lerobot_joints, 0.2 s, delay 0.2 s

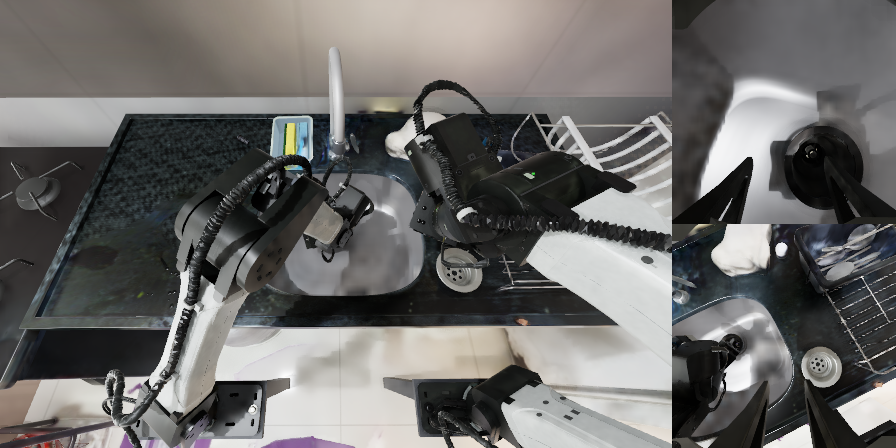R joints 26 73 58 -55 23 47, 274 -171 155, 45 -22 -87, -43 -90 1, 37. L joints -35 136 67 -1 -26 -50, 395 39 -108, 51 18 -84, 32 -95 -1, 74. Camera 56 10 559, 46 -1 -89, -1 -100 1
{"right_j1.pos": 25.7, "right_j2.pos": 73.4, "right_j3.pos": 57.7, "right_j4.pos": -54.8, "right_j5.pos": 22.9, "right_j6.pos": 47.0, "right_grip.pos": 39, "left_j1.pos": -35.4, "left_j2.pos": 136.1, "left_j3.pos": 67.5, "left_j4.pos": -1.5, "left_j5.pos": -25.8, "left_j6.pos": -49.6, "left_grip.pos": 79}

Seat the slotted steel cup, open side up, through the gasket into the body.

{"right_j1.pos": 25.7, "right_j2.pos": 73.4, "right_j3.pos": 57.7, "right_j4.pos": -54.8, "right_j5.pos": 22.9, "right_j6.pos": 47.0, "right_grip.pos": 40, "left_j1.pos": -36.2, "left_j2.pos": 127.5, "left_j3.pos": 66.6, "left_j4.pos": -14.8, "left_j5.pos": -30.3, "left_j6.pos": -57.1, "left_grip.pos": 92}
